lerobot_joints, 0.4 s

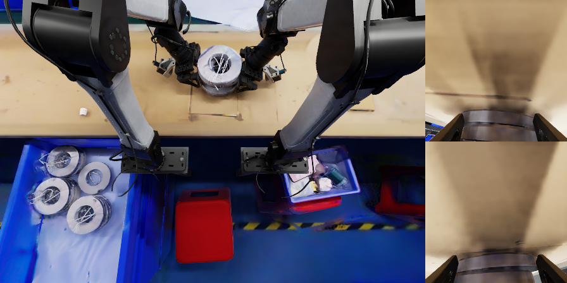R joints 7 103 57 -42 -24 102, 288 -86 19, -2 41 -91, -100 8 6, 89. L joints -11 109 65 -47 25 -99, 300 58 22, -9 -41 -91, 100 -6 -7, 79. Camera -73 6 558, 24 0 -97, 0 -100 0
{"right_j1.pos": 6.6, "right_j2.pos": 103.3, "right_j3.pos": 56.6, "right_j4.pos": -41.9, "right_j5.pos": -24.3, "right_j6.pos": 101.8, "right_grip.pos": 94, "left_j1.pos": -11.5, "left_j2.pos": 108.6, "left_j3.pos": 64.5, "left_j4.pos": -46.6, "left_j5.pos": 24.9, "left_j6.pos": -98.8, "left_grip.pos": 83}

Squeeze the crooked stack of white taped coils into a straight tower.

{"right_j1.pos": 7.6, "right_j2.pos": 103.2, "right_j3.pos": 57.5, "right_j4.pos": -39.9, "right_j5.pos": -31.7, "right_j6.pos": 101.6, "right_grip.pos": 89, "left_j1.pos": -13.1, "left_j2.pos": 108.6, "left_j3.pos": 65.1, "left_j4.pos": -45.0, "left_j5.pos": 31.4, "left_j6.pos": -97.8, "left_grip.pos": 64}
